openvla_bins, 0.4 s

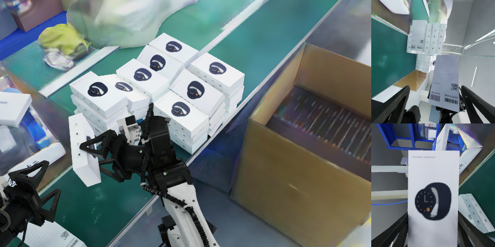R -219 76 794, -98 -2 22, 16 60 78, 79. L -315 131 788, 38 -60 70, -4 -77 -64, 94. Camera 912, -1 -63 -78

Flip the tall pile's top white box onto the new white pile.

119 132 127 118 116 127 187 132 121 131 131 130 128 254
